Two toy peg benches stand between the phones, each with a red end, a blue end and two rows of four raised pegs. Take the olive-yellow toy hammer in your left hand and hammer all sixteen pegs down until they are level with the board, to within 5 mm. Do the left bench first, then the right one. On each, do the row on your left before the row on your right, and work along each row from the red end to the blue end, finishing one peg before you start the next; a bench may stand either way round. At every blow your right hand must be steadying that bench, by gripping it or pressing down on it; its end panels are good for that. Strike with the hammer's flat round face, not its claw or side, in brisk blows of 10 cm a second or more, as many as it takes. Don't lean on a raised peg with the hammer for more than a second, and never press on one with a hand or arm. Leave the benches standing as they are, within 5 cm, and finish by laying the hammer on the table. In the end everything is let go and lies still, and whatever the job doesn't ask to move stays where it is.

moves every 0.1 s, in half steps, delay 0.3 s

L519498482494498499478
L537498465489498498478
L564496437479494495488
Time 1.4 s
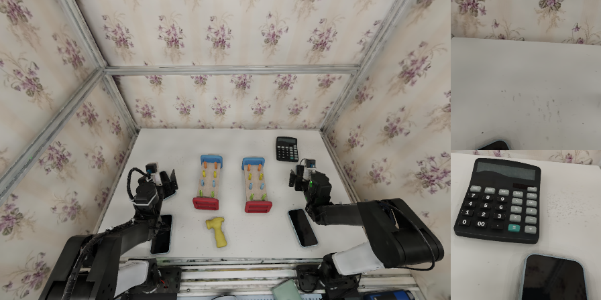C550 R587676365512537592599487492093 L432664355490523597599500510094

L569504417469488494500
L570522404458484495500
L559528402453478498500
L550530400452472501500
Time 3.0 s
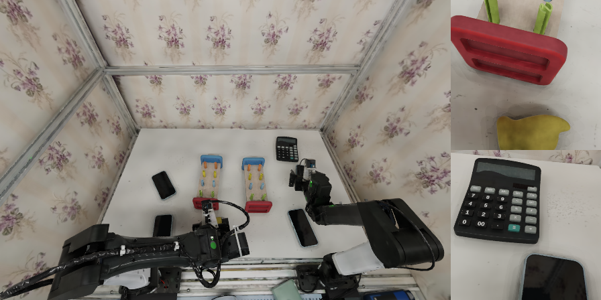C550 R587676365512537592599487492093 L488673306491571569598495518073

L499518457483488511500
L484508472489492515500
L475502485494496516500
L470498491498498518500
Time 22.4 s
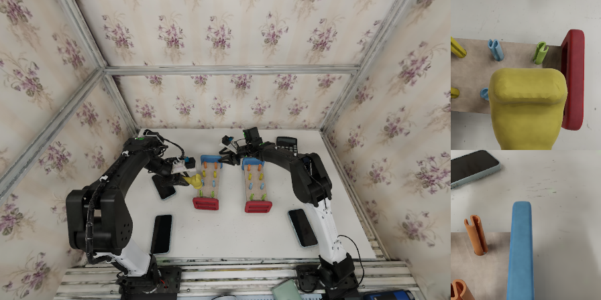C550 R490677384410543506507499600045 L463661341561579502502501400028

hold
R502502499500500500460
R502500499500500500460
R502498499500500500477
R503498501500500500486
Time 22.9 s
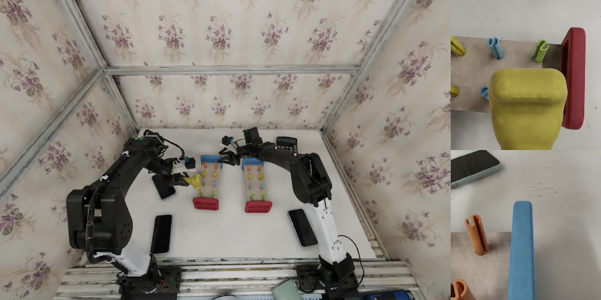C550 R490677384410544506506499600034 L463661341561579502503500400028

R501498502500500500486
R503498501500500500486
R501502502
R501504502
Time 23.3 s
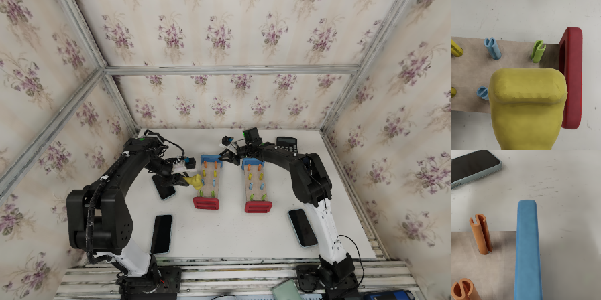C550 R490678384410543506506500600015 L463661341561579502502500400028

R500504500
R500504500
R500504500
R501504502
R501504502
R501504502
R500504500
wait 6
L503564505
L507630510501500502490
L503638505
L496610508507498503490
L488572508507498507490
L483560504507500510490
L471454500502498518490
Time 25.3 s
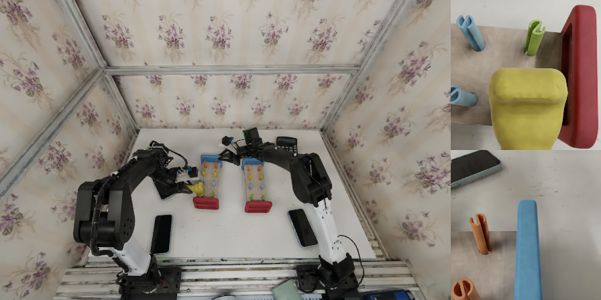C550 R490678384410543506506500600015 L465677339565576500502498400028

L462350497500498522490
L471358549500498522490
L497394594503500512490
L502538564495500506490
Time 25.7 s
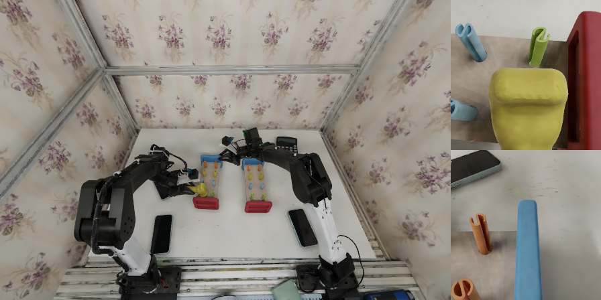C550 R490678384410543506506499600015 L465674341565576501502499400028

L500658522482500505490
L494666485485498506490
L489614495
L486574500506500508490
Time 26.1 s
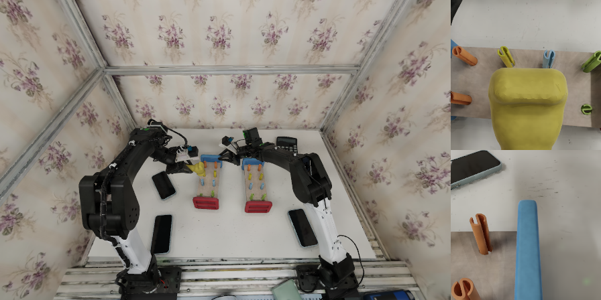C550 R490678384410543506506499600015 L465664354563578505502505400028

L483564500502500511490
L471456496500500517490
L462348494500500522490
L473358550500500522490
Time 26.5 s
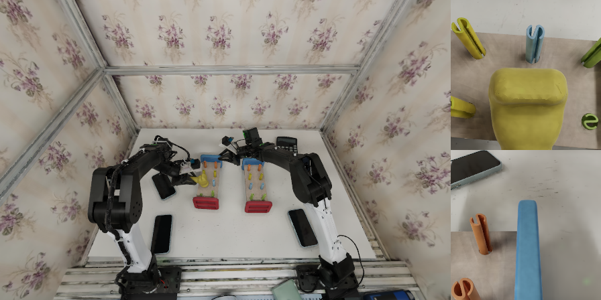C550 R490678384410543506506499600015 L467678351568573503503501400028

L497392599502500511490
L503536568493500507490
L501664523479498505490
L495678479480498506490
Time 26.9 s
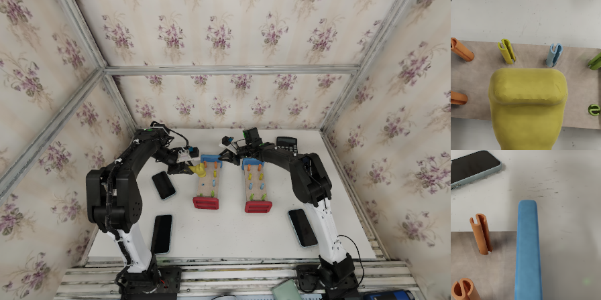C550 R490678384410543506506499600015 L465661359563578507502507400028

L490622492
L485578503506500508490
L481570501503500512490
L472458498504500517490
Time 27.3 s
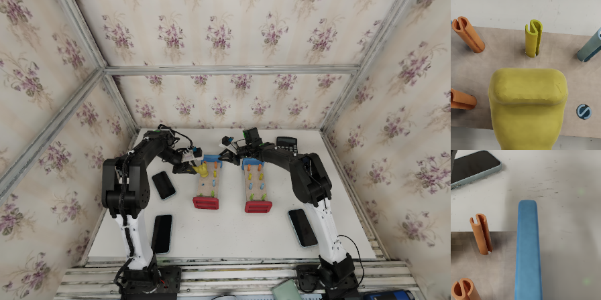C550 R490678384410543506506499600015 L467676363565576501503499400028

L464348493505500521490
L473356542507500522490
L492388588513500513490
L499464562503500508490
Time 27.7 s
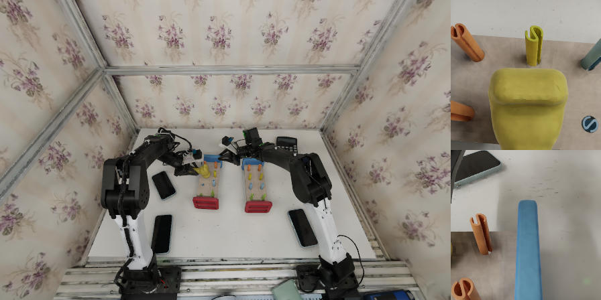C550 R490678384410543506506499600015 L466675364565576502503500400028

L497532521485500506490
L496604491482500505490
L497636495492500503490
L495636496
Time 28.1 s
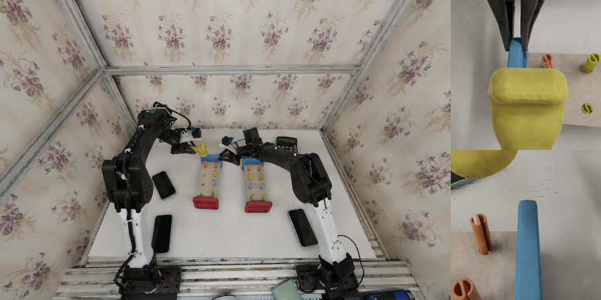C550 R490678384410543506506499600015 L466658377562578511502513401028

L491612504508498504490
L486582505508498509490
L481576504507498514490
L472458490501498519490
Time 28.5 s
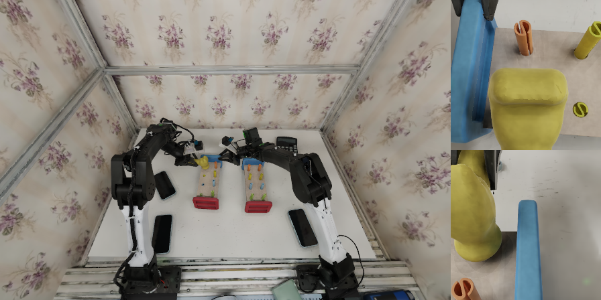C550 R490678384410543506506499600015 L467676374565576504502503400028

L466340475497498521490
L486332434497506521490
L519352393501516509490
L547422339495526503490
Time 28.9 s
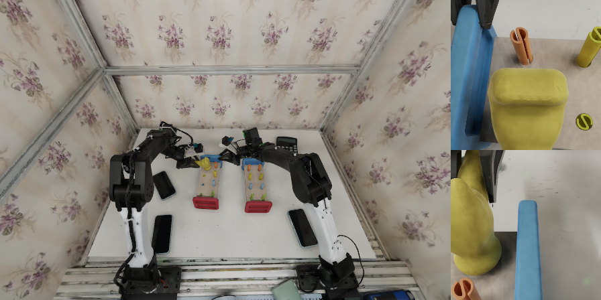C550 R490678384410543506506499600015 L467674373565576506502506400028

L568464330494534502490
L558488368500530500490
L542492409506524498490
L516498455507512500490
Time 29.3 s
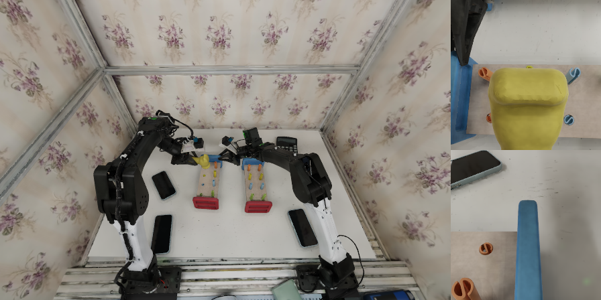C550 R490678384410543506506499600015 L473657355563578498492505400028

L500504483506506501490
L493504497
L492506498504502502490
L492506498502502503490
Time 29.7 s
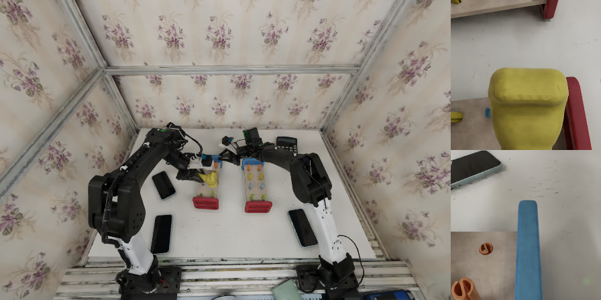C550 R490678384410543506506499600015 L478659343562578490483501402028

L492506498
L493504500
L493504500
L492498503
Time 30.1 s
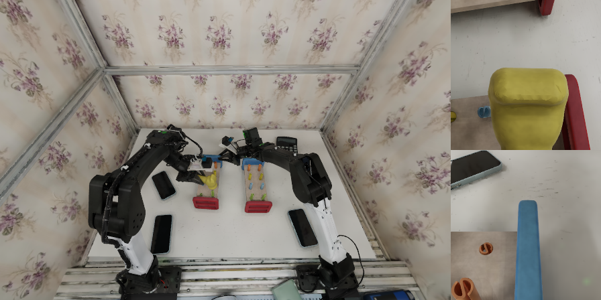C550 R490678384410543506506499600015 L478661342561578489482500402028

L494498502
L494498502
L494498502
L494496502
L496496501
L498496501
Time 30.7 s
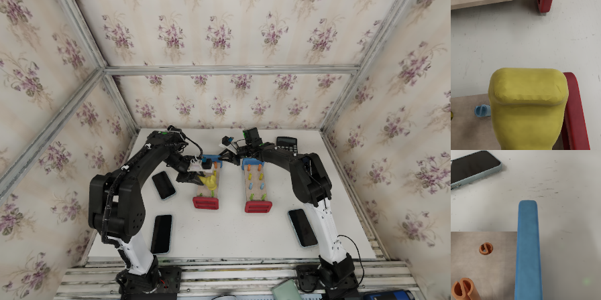C550 R490678384410543506506499600015 L477662342561579489482500402028

L498496501
L498494501
L500494500
L500496500
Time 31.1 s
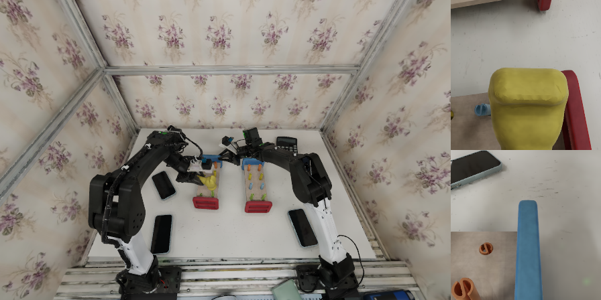C550 R490678384410543506506499600015 L477662342560579489481501402028

L500496500
L500496500
L500496500
L500496500
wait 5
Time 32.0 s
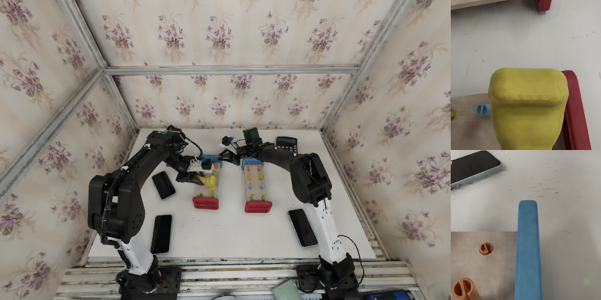C550 R490678384410543506506499600015 L477662342560579489481501402028

L502568503
L502634506499500496490
L499648503
L497626509
L494602509
L492590506502502506490
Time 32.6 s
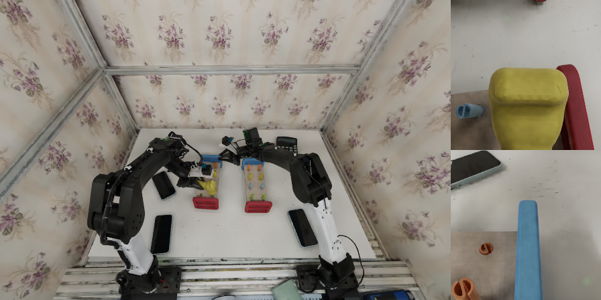C550 R490678384410543506506499600015 L477671340562578489481501402028

L485464503500496510490
L474352501497490514490
L485360552499486516490
L507396592500482507490
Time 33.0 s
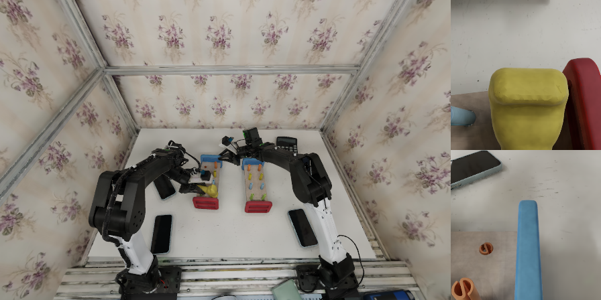C550 R490678384410543506506499600015 L478678340567573491483503401028

L509546562486486505490
L504674524475490505490
L497698492475494505490
L496654498491496504490
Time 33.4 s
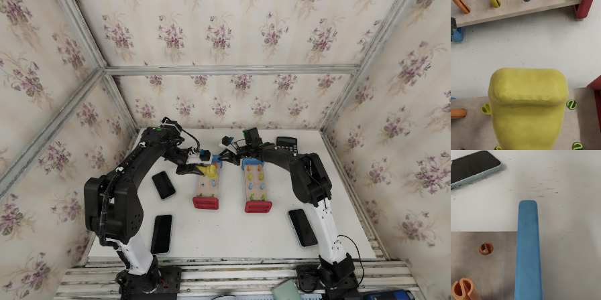C550 R490678384410543506506499600015 L478656354565576503489513401028

L493602507
L492590506500498507490
L485466503497494509490
L473352499494488516490
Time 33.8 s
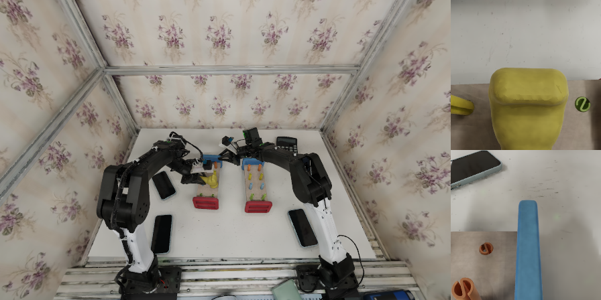C550 R490678384410543506506500600015 L478677351566575496491503400028

L486360553497482517490
L511394597498480508490
L513542569489484505490
L506676530475490505490
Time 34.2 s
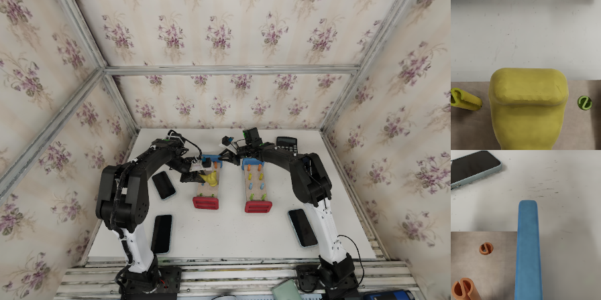C550 R490678384410543506506500600015 L477669354565576500494504400028

L499712491473494506490
L498670497491498504490
L496612505
L493598505500500507490
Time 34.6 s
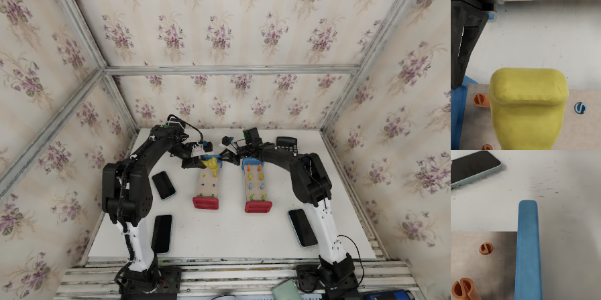C550 R490678384410543506506500600015 L478669363564577504501504400028

L483470500503498512490
L477352494505498518490
L484360545512498518490
L506392590520502511490
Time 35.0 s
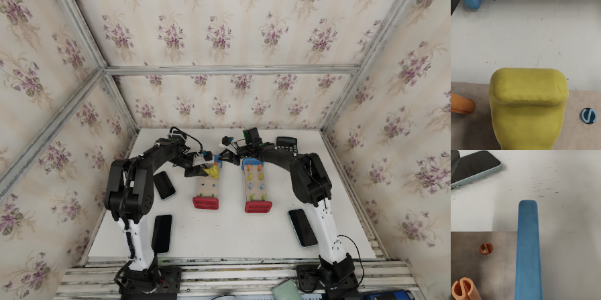C550 R490678384410543506506500600015 L479678362569572504502504400028

L511472565509502506490
L505544528490502507490
L503632501481502508490
L506674501489502505490
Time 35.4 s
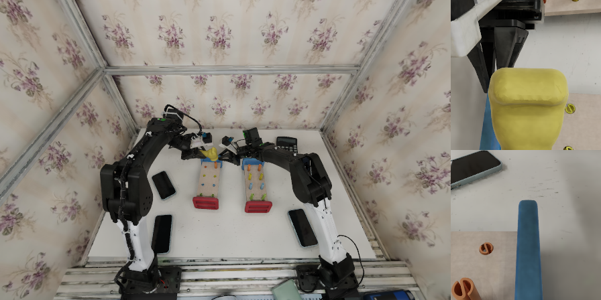C550 R490678384410543506506500600015 L478655373565574516503519402028

L504684499492502503490
L504662509
L502628513505502504490
L497618509502502506490
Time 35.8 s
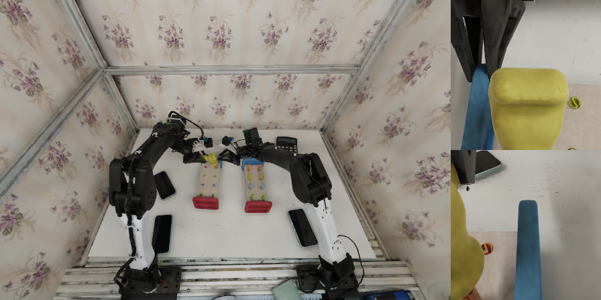C550 R490678384410543506506500600015 L477672372564576510503510401028

L488472493500500510490
L477342474494500516490
R500490500500500500538 L482332471492498517490
R500480500500500500538 L499342470498500508490
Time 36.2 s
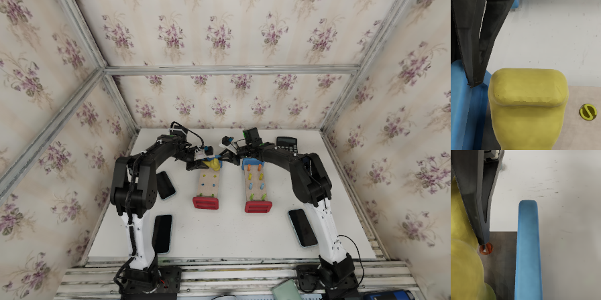C550 R490678384410543506506500600015 L479678373568572512502515401028

R504448499502498503528 L524412443492500503490
R502396503511496509500 L542472430481500504490
R517348503515494511500 L565498429479500505490
R529304504519492514500 L574498428485498503490
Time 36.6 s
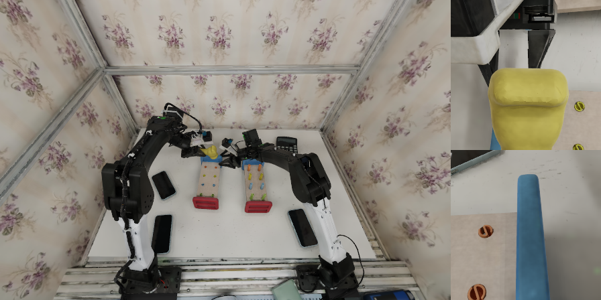C550 R491682383413548505508505600051 L477654372564575516503519402028

R563286508524492517500 L573492433490494500490
R592282510530490519500 L570490443494492499490
R615320499528488517500 L572490453497492499490
R624362490526484516500 L574494456499492498490
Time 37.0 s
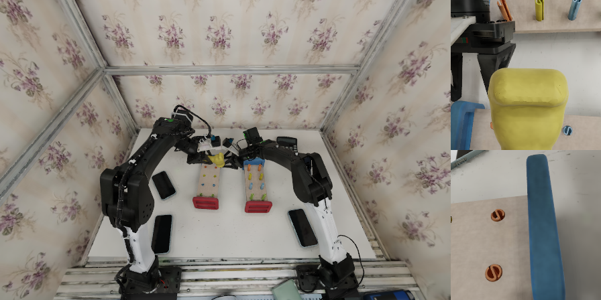C550 R496680381416554501509512599052 L486653359562578506501507400028

R623396481523482516500 L576496455499492498490
R620414476522480514500 L574494456499490498490
R614428475523480516500 L568490465501490497490
R611436478526480516500 L563490471501490497490
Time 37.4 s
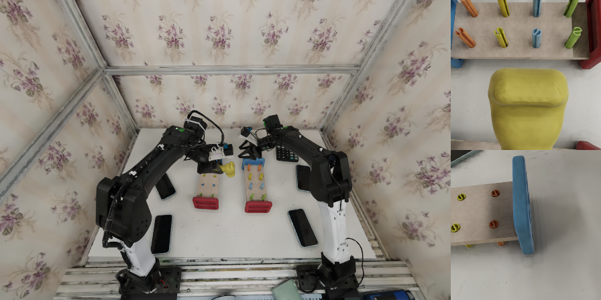C550 R520668384418557504511509599052 L498653347561579503502502400028

R591446484527482518500 L546492483501490497490
R574460491527484518500 L538494491502492496490
R542464498525486519500 L523494501505494497490
R524472503522488519500 L516494506505496497490
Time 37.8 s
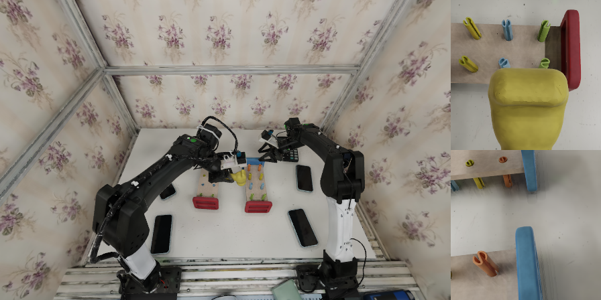C550 R539670381419559500508510599052 L507652339561579502503500400028

R501466509521490520500 L514492510508498497490
R491456511521494520500 L511492509508498497490
R484446516521496520500 L513492508508500497490
R484444519521498520500 L512492507508500497490
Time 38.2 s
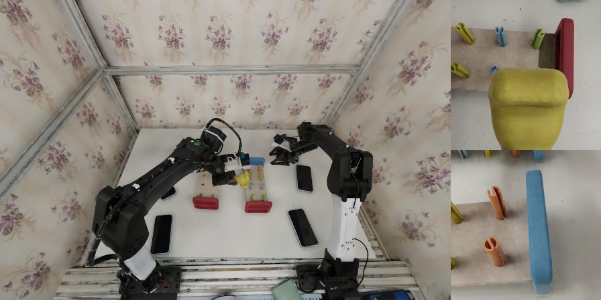C550 R551673378420560498504508600052 L509652338561579502506498400028

R484444519519498521500 L512492507505500497490
R484444519518500519500 L506494505
R485446517518500519500 L503496505
R487450516516500516500 L502498503
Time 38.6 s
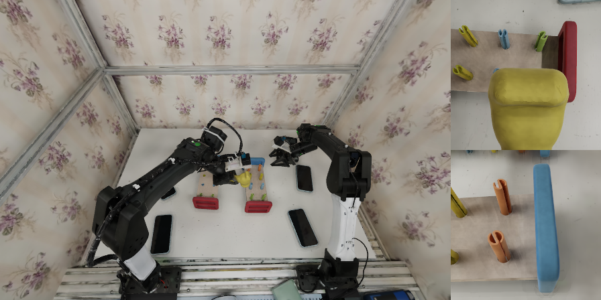C550 R551674378420559497501507600052 L510652338561579504507500400028

R492454513513500513500
R494460509510500508500
R498470504508500504500
R501482502
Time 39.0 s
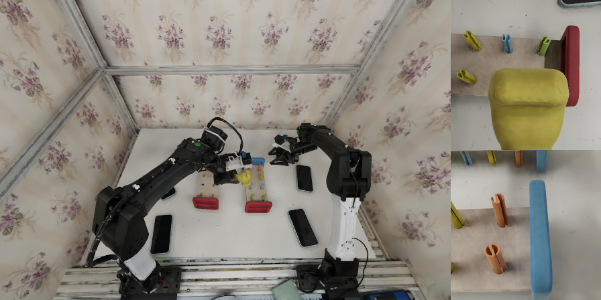C550 R549672379416555499501504600052 L511652339562578505507501400028

R502494499
R503504501
R503508501
R502508499
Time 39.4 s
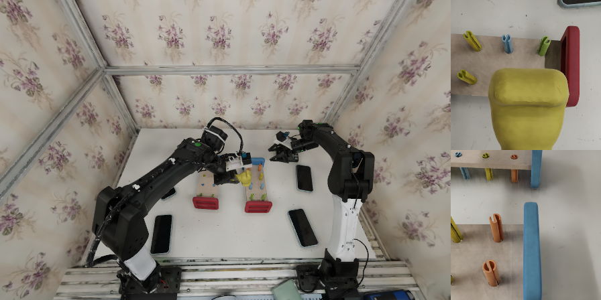C550 R548666380415552501500499600052 L511652339562578505507501400028

R502508499
R502508499
R502508499
R502508499
R502508499
R502508499
R484532501499500498493 L518504498501496497490
R466556504499500498493 L535510498499490496490
R459570504496500498495 L553516495500484493490
R455570504 L560526495497480492490
R464558508 L537536497494482499490
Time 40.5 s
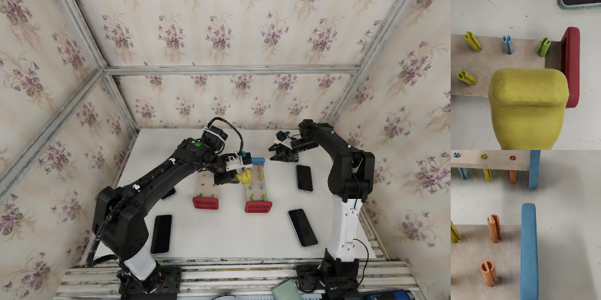C550 R548667381414552502501498600047 L512651339562578505508501400028

R477554506 L512536504495484503490
R488548503493500497500 L493540507494488509490
R493544500493500497500 L485548503491490511490
R493540497493500497500 L486548497491494511490
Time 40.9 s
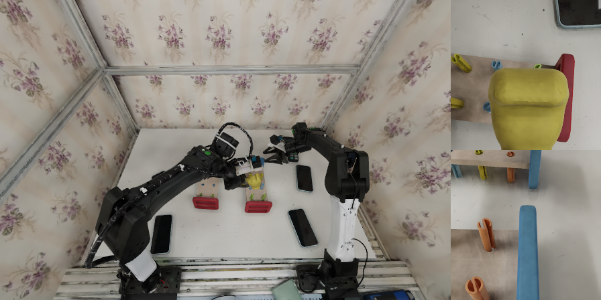C550 R543672381414551502500496600045 L520654337564576508514499401028

R493534497493500497500 L485552496489496512490
R492534496493500497500 L487548495491496511490
R494534495493500497500 L488544496492498510490
R494532495493500497500 L489542495492498510490
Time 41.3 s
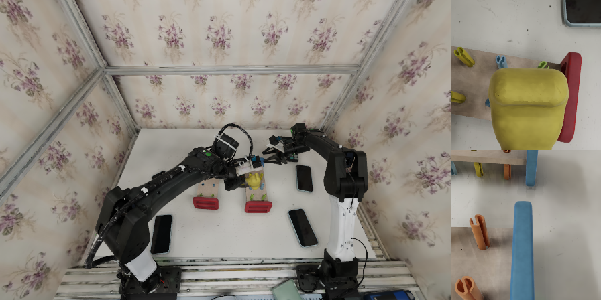C550 R543674382414551502500496600045 L519656337562578509517498401028

R495524493493500497500 L491538497493498507490
R498512497 L491538497493498507490
L492538496493498507490
L493530497495498506490
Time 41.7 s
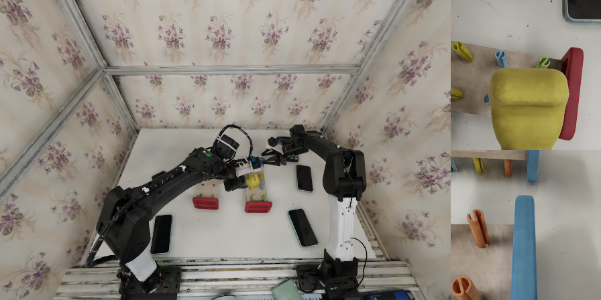C550 R542677382414552501500498600045 L519656337561578509517498402028

L496518501
L498504501
hold
hold
